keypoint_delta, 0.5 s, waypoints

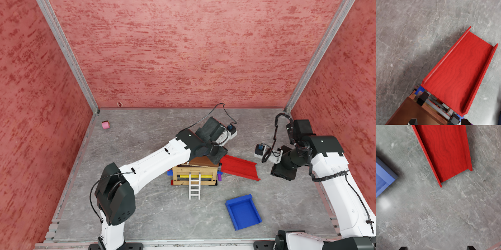R 333 672 348, -10 97 24, 43 -18 89, 48. L 136 678 424, 51 78 36, 59 -1 -81, 34. Camera 885, 1 77 64, 100 -1 0

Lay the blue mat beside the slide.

R402563481553499450476518455 L377496612474491571436489541
